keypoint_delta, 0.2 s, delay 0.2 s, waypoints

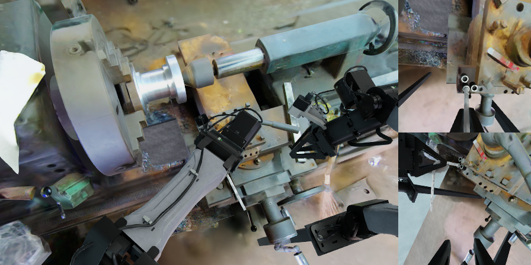R 241 615 230, -68 71 -16, 45 59 67, 29. L 53 671 226, 3 96 29, 90 -16 41, 7. Camera 893, 0 91 41, 100 0 0

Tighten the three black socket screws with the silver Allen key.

R499500500499498495503503502 L490507504501509465511503484
